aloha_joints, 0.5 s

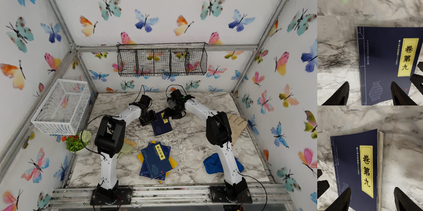R joints 30 138 118 -51 -17 19, 458 -12 51, 14 42 -90, 22 -90 -38, 65. L joints -21 119 88 -37 13 -40, 429 103 54, 25 -33 -91, 24 -89 39, 64. Camera -122 64 878, 64 -1 -77, -2 -100 0
[-0.366, 2.074, 1.528, -0.653, 0.228, -0.699, 0.69, 0.524, 2.410, 2.068, -0.895, -0.300, 0.325, 0.70]

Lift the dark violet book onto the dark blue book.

[-0.396, 2.130, 1.522, -0.588, 0.215, -0.727, 0.69, 0.550, 2.433, 2.030, -0.824, -0.289, 0.350, 0.69]
